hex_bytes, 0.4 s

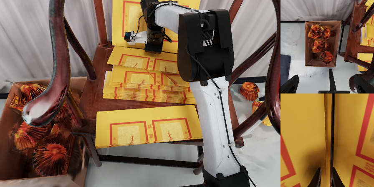R 79 524 604, 9 91 41, 16 -42 90, 20. L -332 248 270, -5 89 45, 99 0 12, 95. Camera 562, 3 81 58, 100 -4 0

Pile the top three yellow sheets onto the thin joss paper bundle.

7E080C5667FE7EE81A3CF800800800800800800000
